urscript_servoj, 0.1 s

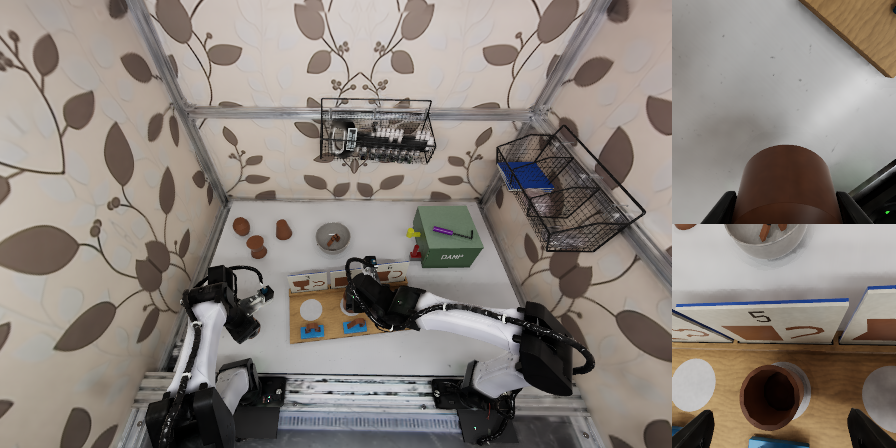R joints 61 87 57 -27 25 48, 241 -10 134, 61 24 -75, 17 -97 -18, 82. L joints 14 57 41 -69 8 60, 152 318 96, 11 -10 -99, -72 -70 -1, 57. Camera -124 55 898, 63 1 -77, 1 -100 -1
servoj([1.0621, 1.5160, 1.0002, -0.4664, 0.4388, 0.8293]) # right
rq_move(32) # right
servoj([0.2447, 0.9984, 0.7132, -1.1975, 0.1330, 1.0395]) # left
rq_move(99) # left

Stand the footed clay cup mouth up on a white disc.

servoj([0.9831, 1.4326, 0.9201, -0.3769, 0.2942, 0.7790]) # right
rq_move(31) # right
servoj([0.1640, 1.0240, 0.7952, -1.2632, 0.2340, 0.9592]) # left
rq_move(115) # left
